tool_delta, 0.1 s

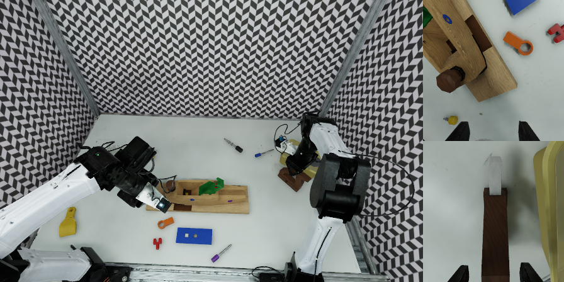R 332 724 470, 0 100 -1, 78 1 62, 46. L -190 641 325, 17 97 20, -55 26 -80, 45. Camera 817, 1 76 65, 100 -1 0

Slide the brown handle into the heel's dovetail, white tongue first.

R502501505499501500501 L500500500500500500499
